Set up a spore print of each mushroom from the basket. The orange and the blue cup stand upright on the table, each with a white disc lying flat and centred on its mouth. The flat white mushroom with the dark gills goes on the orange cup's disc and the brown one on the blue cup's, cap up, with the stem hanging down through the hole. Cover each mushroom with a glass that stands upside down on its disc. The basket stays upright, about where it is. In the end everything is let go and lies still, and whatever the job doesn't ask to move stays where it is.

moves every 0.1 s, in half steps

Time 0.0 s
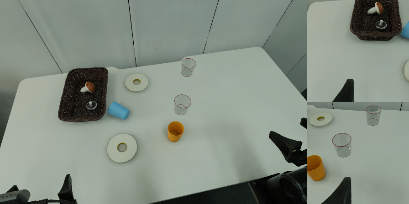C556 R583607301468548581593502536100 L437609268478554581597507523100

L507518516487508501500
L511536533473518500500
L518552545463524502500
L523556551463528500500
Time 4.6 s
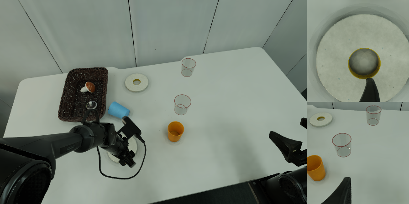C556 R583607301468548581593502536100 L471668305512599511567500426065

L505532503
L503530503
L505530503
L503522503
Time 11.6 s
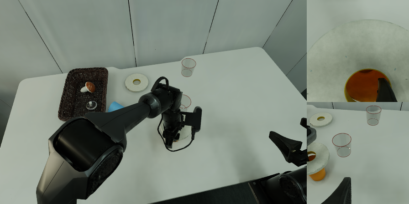C556 R583607301468548581593502536100 L517657318516599497478501402044

L500520500
L500520498
L499520498
L499520498
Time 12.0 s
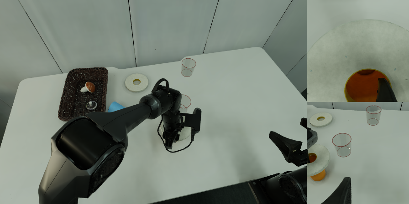C556 R583607301468548581593502536100 L517659318516599497478501402044

L498516500
L498512500
L498508500
L498506500
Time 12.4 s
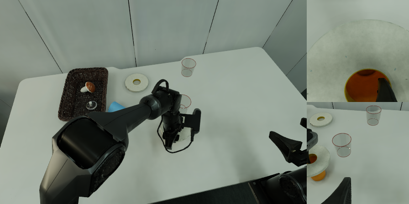C556 R583607301468548581593502536100 L517660318516599497478501402044

L499508498
L500506498
L500504500
hold
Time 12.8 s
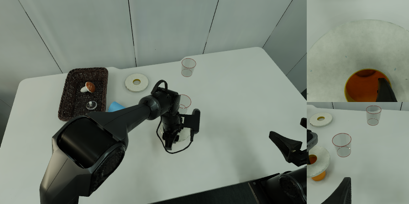C556 R583607301468548581593502536100 L517660317517598497480500402044

hold
hold
hold
L500500498500500500521
L500500500500500500521
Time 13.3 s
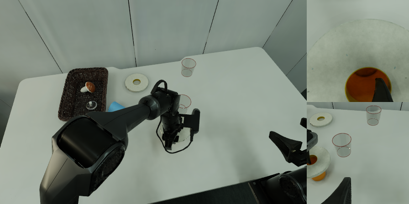C556 R583607301468548581593502536100 L517660318517598497480500402055

L500500500500500500515
hold
hold
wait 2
R485510519487492495500 L498482500
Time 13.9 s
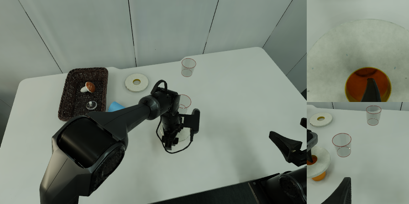C556 R583608301468549581593502536100 L517660318517598497480500402063

R473522537474486490500 L494466501
R459528552464480486500 L486448499498496500500
R451526558467480484500 L482436498499492498500
R447520561471480485500 L479434495497482495500
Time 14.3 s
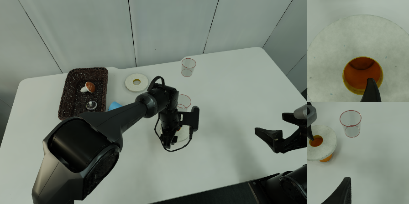C556 R577614308465568565589503545100 L515655317518598496481500402063

R443518561475480486500 L476440490495474495500
R437516559478478487500 L471454483491470494500
R433516558480480487500 L469468476489468493500
R433516558484482488500 L471476475487466493500
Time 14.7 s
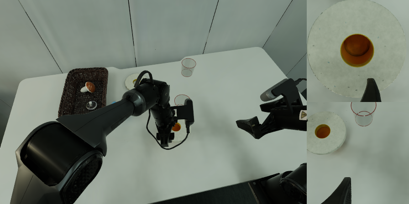C556 R567618316464580549584504555100 L511648315522597496497496400063

R431516558488482489500 L473478475490466491500
R429518557490484491484 L474478480490466491500
R428518555492484492484 L474478480492466492500
R426520553496484493491 L477478484492464490500
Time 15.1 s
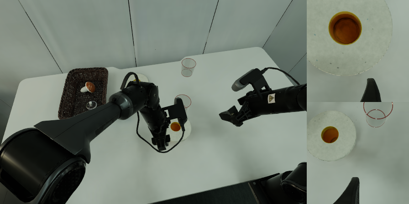C556 R558622324465585540580504561085 L507646311526596494512490401063

R425520550496484493500 L477478484492464490500
R425522548497484495500 L477480484492466490500
R425522548499484496500 L477480484492466492500
R422522545501484496500 L475480484494466492500
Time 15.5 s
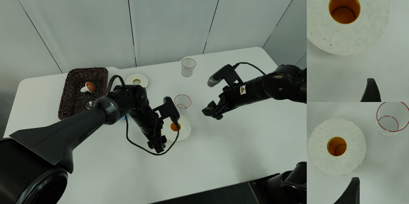C556 R545628332466589532574504567085 L502644308531595494531484406063

R420524543500484498500 L475478484494464492500
R419524541502486499500 L475478484492464490500
R419526539502486499500 L477480484492464490500
R418526536502486500500 L477480484492466490500
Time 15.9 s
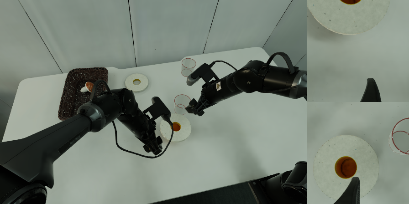C556 R532633337466590528568503573085 L498641304536593496547478415063

R418528536504488501500 L477480484492466492500
R419528532504488501500 L475480484492466492500
R417528530506488501500 L475480484492464492500
R417528530505488503500 L475480484494466492500
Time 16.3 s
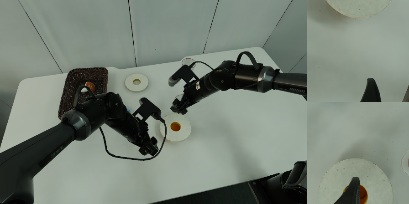C556 R520639342464590526564503577085 L494639301540592498561472426063

R416530528505488503500 L475480484494466490500
R416530526505488503500 L475482484492466490500
R414530523505488503500 L475482484492464490500
R415530519507488504500 L477482484492464492500
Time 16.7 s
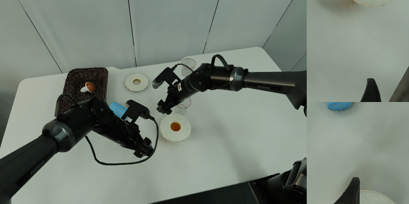C556 R507645345462589525559502581085 L490636298544590502572466440063

R415532519507488506500 L475482482492466492500
R414532515509488506500 L475482484492466492500
R414532515509488506500 L475482482492466492500
R413530513508488508500 L477482482492468492500
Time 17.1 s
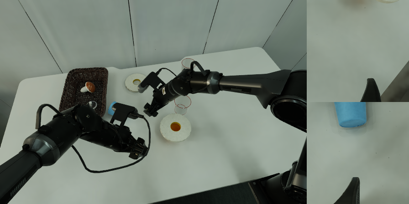C556 R494652347459587525554502584085 L485634296547588507581461455063

R413530511508488508500 L478484480492470492500
R416530509508490508500 L480484481492472492500
R422528507508490508500 L482486481492476492500
R444516503507492506500 L489488485493484494500
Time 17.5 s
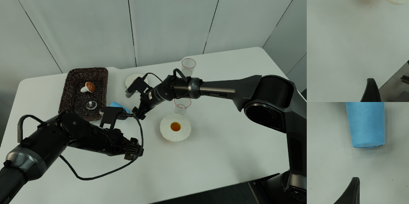C556 R482659348455586525550501587085 L482632294548587512585457469063

R454512504507494506500 L491490486495486497500
R456508502507494506500 L493492488495486497500
R464504504505496505500 L494494488495490497500
R469504503505496505500 L494494490495492497500
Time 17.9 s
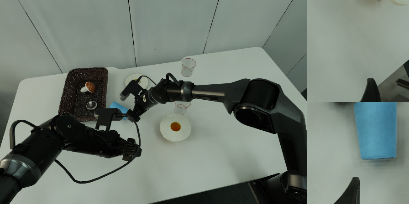C556 R477661348453584526548500588085 L481631293549586513586455476063

R470504503505496505500 L496494491497492497500
R473502502505496505500 L496494491497494497500
R473500502505496503500 L496494489497492497500
R475498500503496503500 L494492490497492497500
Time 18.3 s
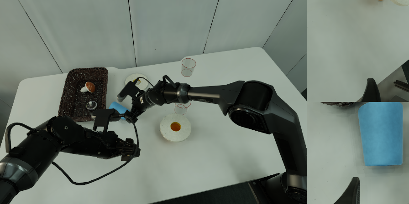C556 R474663348452584526547500588085 L480631292549586514586454479063

R475498502503496503500 L494492488497490497500
R479500501503496503500 L494492488495490497500
R482502500 L494494488495490497500
R480502497 L494494488495492497500
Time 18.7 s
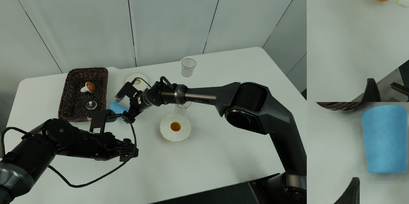C556 R472664348451583526546500589085 L479630292549586515587453484063

R484498498 L496494491497494497500
R488496499 L500494492
R491494502 L501496494
R493494503 L501496494
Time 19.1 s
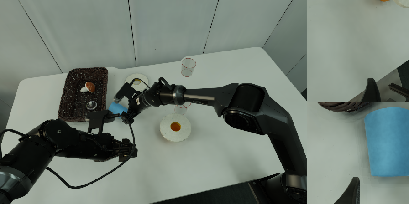C556 R471664348450583526546500589085 L478630291549586516587453486063

R493494503 L501496494
R494496501 L501498494
R496496501 L501498494
hold
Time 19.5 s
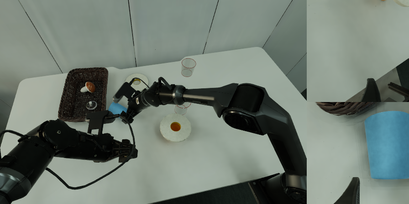C556 R470664348450582526545499589085 L478630291550585515587452487063

hold
hold
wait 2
R489520504
R478540507
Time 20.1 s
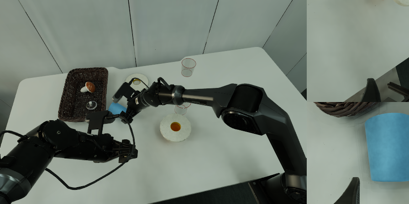C556 R469665349450582526545499589085 L478630290550585515587452487063

R480536506
R482534506
R479528510
R484518509
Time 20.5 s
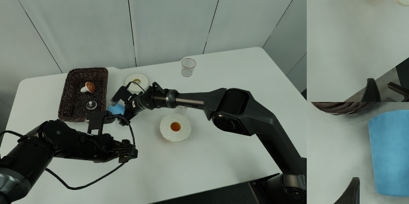C556 R466671350450583526545499589085 L478630290550585515587452487063

R486518507
R488518506
R488514507
R490514506
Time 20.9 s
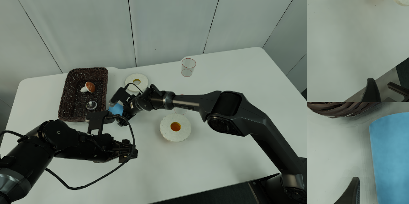C556 R463674351450582526545499589085 L478630290550585515587452487063

R493512504
R493512503
R495514503
R496514501
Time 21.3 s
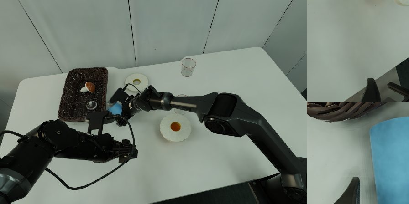C556 R462676351449582527545499589085 L478630290550585515587452487063

R496514501
R498508501
R500504500
hold
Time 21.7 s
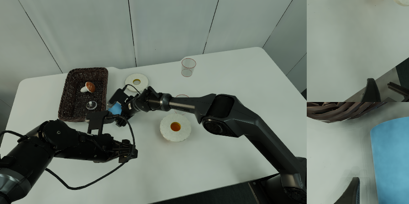C556 R461677352449582527545499589085 L478630290550585515587452487063

hold
hold
hold
R502502499500500500460
R502500500500500500460
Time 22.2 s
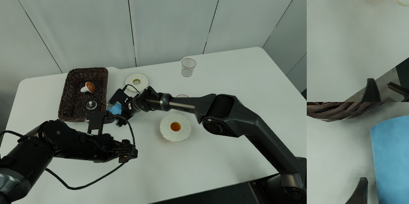C556 R461678352450582526545499589063 L478630290550585515587452487063

R502500500500500500471
R500500500500500500488
R502500500500500500488
R500500500500500500488
R504482507502500500490 L497486520499494498500
